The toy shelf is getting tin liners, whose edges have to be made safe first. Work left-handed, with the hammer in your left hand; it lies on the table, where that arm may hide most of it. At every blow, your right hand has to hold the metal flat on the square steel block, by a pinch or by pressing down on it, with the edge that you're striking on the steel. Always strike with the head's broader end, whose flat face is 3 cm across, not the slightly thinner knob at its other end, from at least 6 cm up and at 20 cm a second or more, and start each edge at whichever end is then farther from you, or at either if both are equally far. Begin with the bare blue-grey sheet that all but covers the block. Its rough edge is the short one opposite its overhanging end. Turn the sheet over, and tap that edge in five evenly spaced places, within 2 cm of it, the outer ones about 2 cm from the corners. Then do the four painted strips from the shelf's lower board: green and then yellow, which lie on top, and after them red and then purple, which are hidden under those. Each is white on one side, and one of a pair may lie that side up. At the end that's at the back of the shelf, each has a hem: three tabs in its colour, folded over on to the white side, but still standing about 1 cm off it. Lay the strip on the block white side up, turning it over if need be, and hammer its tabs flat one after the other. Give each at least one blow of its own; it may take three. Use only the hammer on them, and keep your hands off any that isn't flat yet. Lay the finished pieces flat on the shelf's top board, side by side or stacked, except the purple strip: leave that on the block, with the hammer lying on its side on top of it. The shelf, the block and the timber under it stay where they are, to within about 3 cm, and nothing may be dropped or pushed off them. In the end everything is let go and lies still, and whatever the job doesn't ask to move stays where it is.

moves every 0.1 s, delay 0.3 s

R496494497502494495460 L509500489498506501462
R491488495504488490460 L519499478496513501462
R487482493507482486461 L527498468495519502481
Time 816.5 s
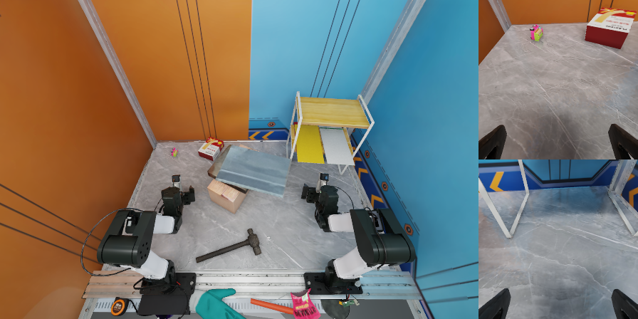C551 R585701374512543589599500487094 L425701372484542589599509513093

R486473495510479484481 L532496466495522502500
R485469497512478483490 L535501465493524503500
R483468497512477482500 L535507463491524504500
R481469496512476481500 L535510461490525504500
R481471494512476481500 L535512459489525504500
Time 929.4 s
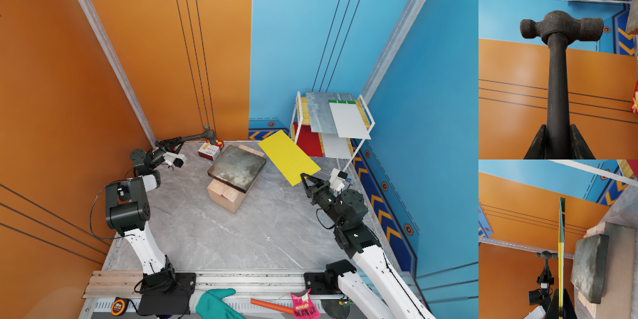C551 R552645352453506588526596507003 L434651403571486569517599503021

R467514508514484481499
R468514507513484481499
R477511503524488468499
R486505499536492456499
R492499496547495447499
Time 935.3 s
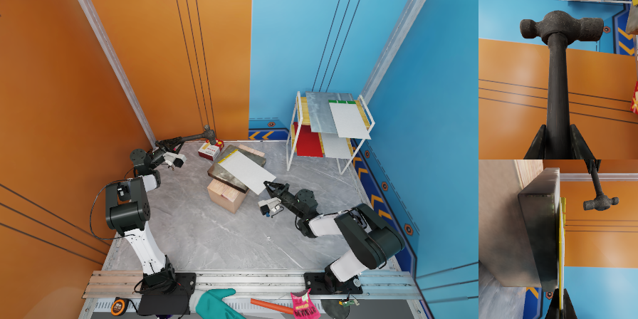C551 R523677363430504571498400504003 L434651403571486569517599503021

R500507499 L543490516494512484490
R500507499 L537486515495510483490
R500507499 L533484516495508482490
R500507499 L532484518494507481490
R500506499 L519501516496502493490
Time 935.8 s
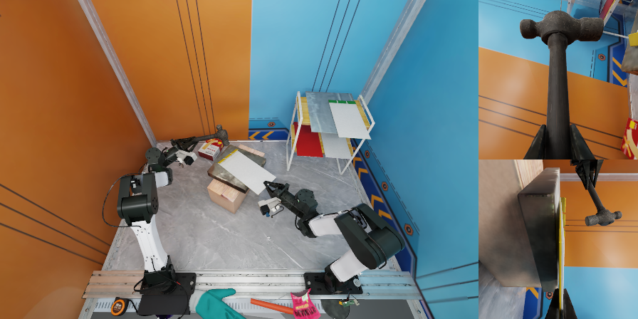C551 R523677363430504571498400504002 L450654407580482557528595490021

R500506499 L506518513499498506490
R501505499 L495532511502494516490
R501505499 L491544511502493522490
R501504499 L491552509501494526490
R501504499 L494555505501495528490
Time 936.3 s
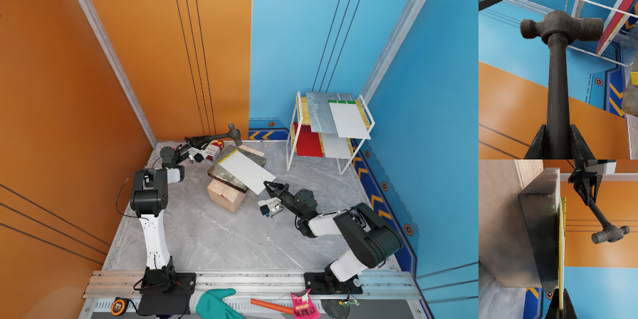C551 R523677363430504571498400504003 L463655409586479547532593484021

R501504499 L496553500502497530490
R501504499 L497556497504499533490
R501503499 L496548499497499519490
R500503499 L494540500490499505490
R501503499 L491542501485498499490
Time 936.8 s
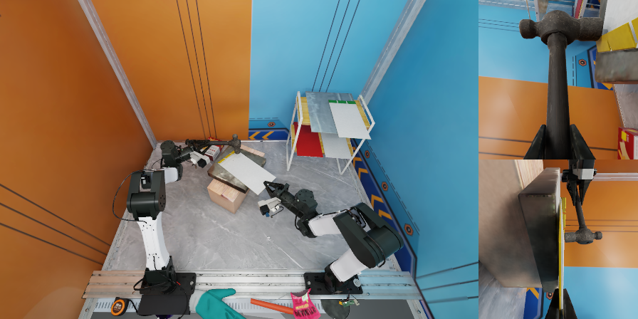C551 R523678363430504571498400504003 L462663411586496551506600496021

R501502499 L491527501485499492490
R500502499 L492511501486500487490
R500502499 L493506500488501487490
R500502499 L495487498492502484490
R500502499 L497468496496502482490
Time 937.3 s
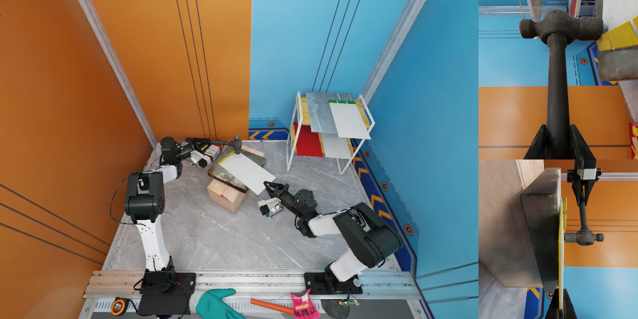C551 R523678363430504571498400505003 L463662411586498551502600500021

L499464495499503484490
L500456494501503482490
L501451496501502480490
L500457498501501483490
L498482502503498496490
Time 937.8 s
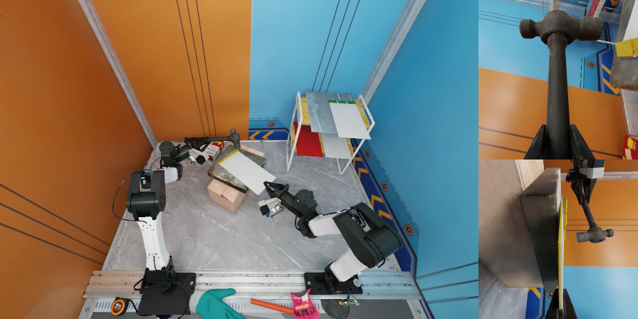C551 R523678363430504571499400505003 L461658411585488552520597490021

L498509505504497508490
L498530507503495518490
L498544506502496524490
L499551504501496527490
L499551500501497529490
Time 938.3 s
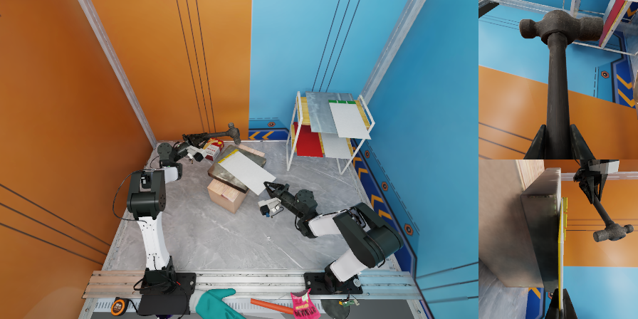C551 R523678363430505571499400505003 L462652409585481549526596494021

L499547496503499531490
L498550494504500533490
L496542497498500519490
L493534498492499505490
L490535500488498499490
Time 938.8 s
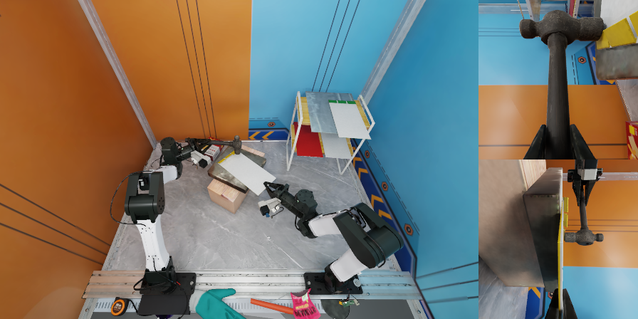C551 R523678363430505571498400505003 L463661410586501551498600503021

L490521499488499493490
L492504499489500487490
L493500499491501487490
L495482497495503484490
L499463494499504481490
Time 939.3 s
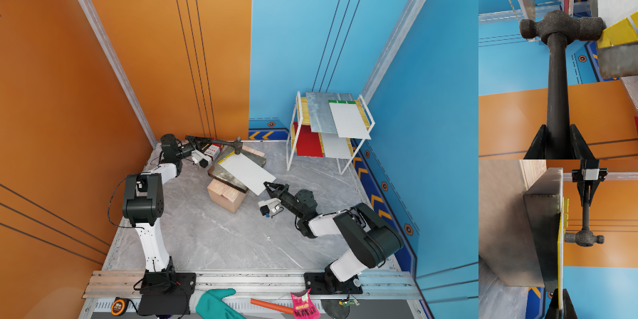C551 R523678363430505571498400505003 L464660410585503552493600506021

L502460491501506484490
L504453489503506483490
L505450490503505481490
L504456492503504484490
L502482496504502497490
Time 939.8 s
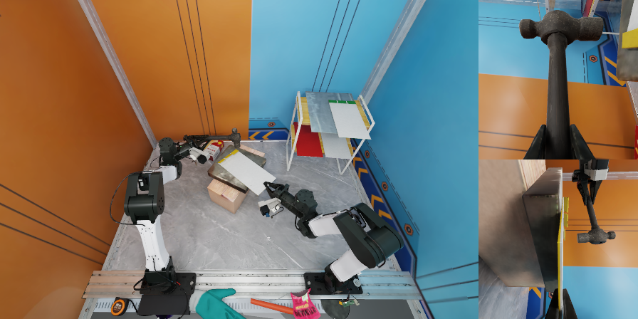C551 R523678363430505571498400506003 L462655411583491554512599498021

L501509500504500510490
L500529503504499520490
L500542503502499525490
L501547500502499528490
L501546497503499530490
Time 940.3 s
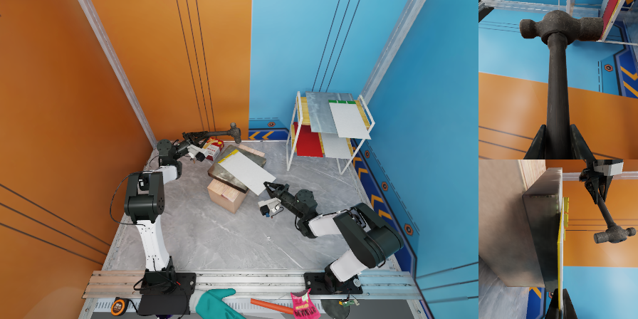C551 R523678363430505571498400506003 L462649409584484551518598502021

L501542494499500528490
L500546492495500527490
L496542495494500516490
L493536496495501507490
L491528497492501497490
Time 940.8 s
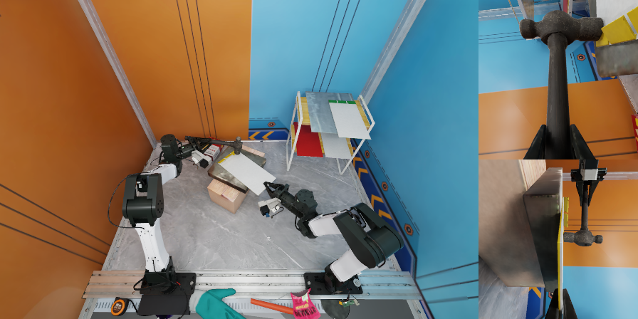C551 R523678363430505571498400506003 L464660410585505552490599508021

L491517498491501490490
L486508498490502486490
L484499497491503484490
L484488494495504485490
L490485492498505489490
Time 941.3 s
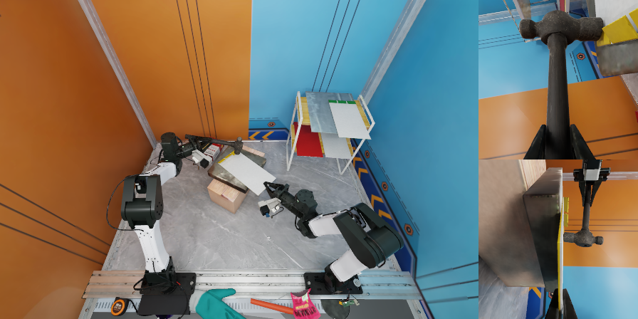C551 R523678363430505571498400506003 L464659410584505553489599508021

L497479489500507490490
L501481488501508491490
L501484488500509492490
L500488489500508493490
L498491491499506494490
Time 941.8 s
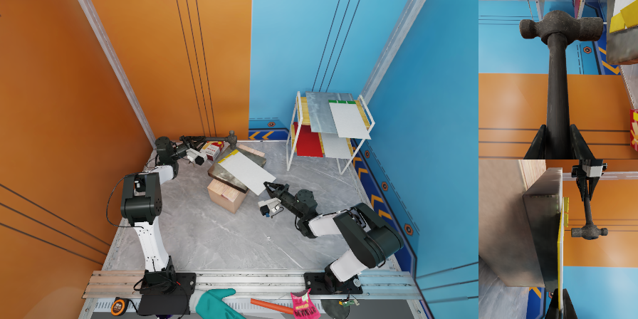C551 R523678363430505571498400506003 L457658411582496557504600501021

L495492494498504494490
L494493495498503494490
L495496496498503495490
L496500498497502496490
L497503499497502497490
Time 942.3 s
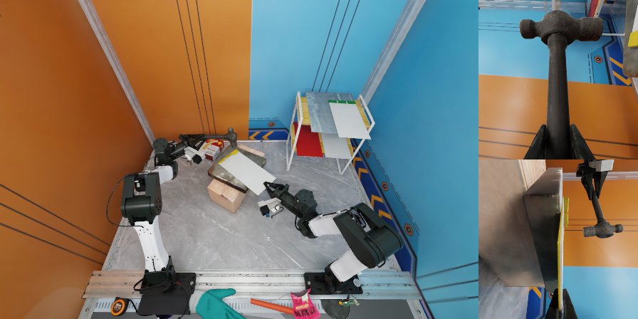C551 R523678363430505571498400506003 L458652409585489552512599502021

L497504500497501498490
L497505501497500499490
L497505502496500499490
L496505503496500499490
L497505503497500499490
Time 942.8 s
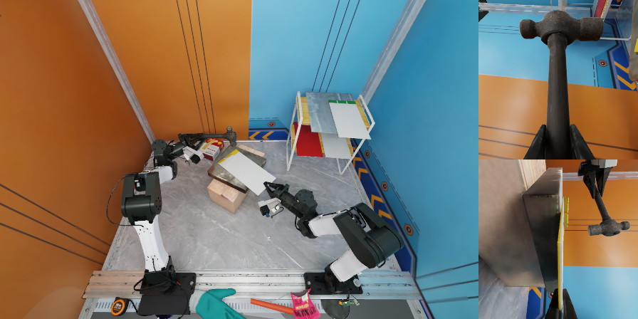C551 R523678363430505571498400506003 L457650408585486550515599503021

L498504502
hold
L501498500
L501497500
L501497500
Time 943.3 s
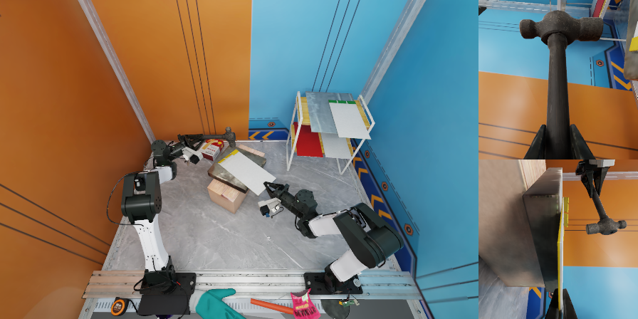C551 R523678363430505571498400506003 L456652408585487550516599499021

L501497500
L501497500
L501497500
L501497500
L501497500
L501497500
R500500500501500499498 L499496496497500494490
L496494492494499489490
L494493488493499484490
L492494486491498481490
L490493486491497479490
L487491488491495478490
L488506493495493491490
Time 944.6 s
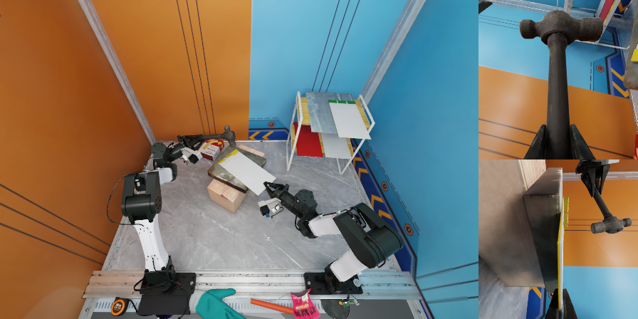C551 R523678363430505571498400506003 L456651406585483550524597492021

L488522498500492504490
L489535501503491516490
L491544502504492523490
L494550500504494527490
L497549496505496530490
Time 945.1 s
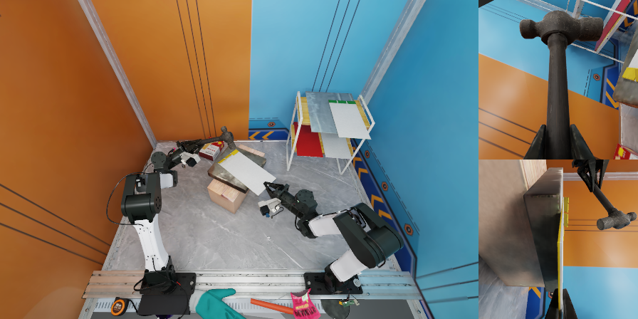C551 R523679363430505571498400505003 L455655402583480551533593483021

L499547492507499532490
L500552490508500534490
L499545492502501520490
L497537494495501506490
L495539495490500499490
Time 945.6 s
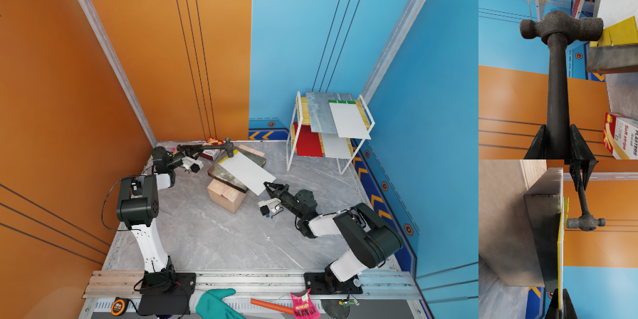C551 R523679363430505571498400505003 L454663404582498557507599493021

L495525495490501492490
L496509495491502487490
L497504494493503487490
L499484492498503485490
L502466490502504482490
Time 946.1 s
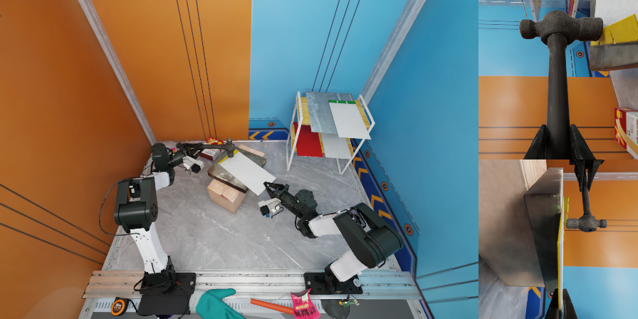C551 R523679363430505571498400505003 L454662403582500557503600496021

L503466489505505485490
L503462489506504484490
L503459491505503482490
L502465494505502485490
L500489497506500497490
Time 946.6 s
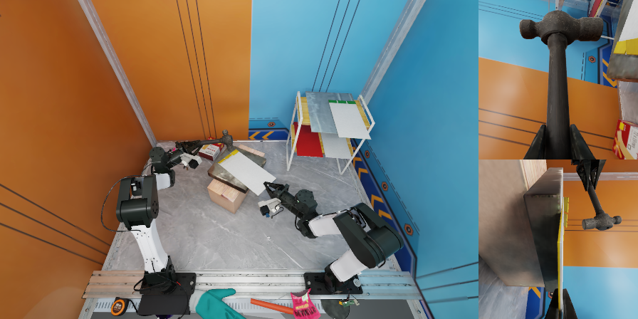C551 R523679363430505571497400505003 L453656403581488558522597490021

L499514500506497510490
L498537502504496519490
L499551502503496526490
L500557499502497529490
L499557495503498531490
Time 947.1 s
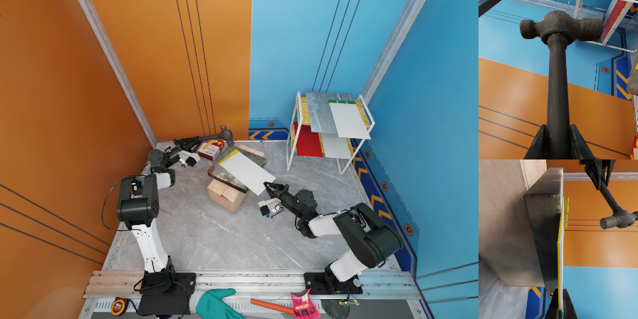C551 R523679363430505571497400505003 L454650401582481554527596494021

L500552491505500532490
L500549489507501533490
L498542492501501519490
L495534493495501505490
L493536495490500499490
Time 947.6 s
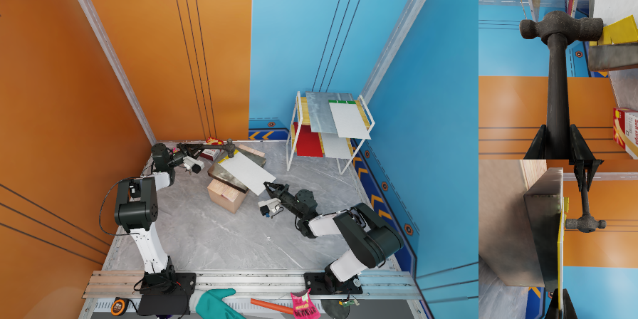C551 R523679363430505571497400505003 L455661403582502557498600501021

L493521495491500492490
L494505494492502486490
L495501494495502487490
L498481492500504484490
L503463489504506482490
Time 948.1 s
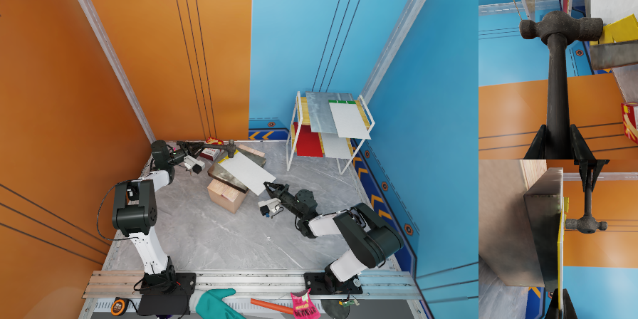C551 R523679363430505571497400505003 L456660402582503557494600503021

L506464487506507485490
L507459485508507484490
L506456487508506483490
L505463489507504486490
L504489493506503499490
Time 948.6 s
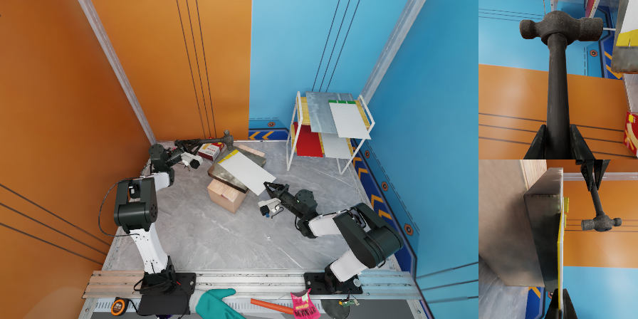C551 R523679363430505571497400505003 L454653403580490560514599498021

L503514496506500511490
L501534498505499521490
L501547499504499527490
L502552497503499530490
L501551493504500531490
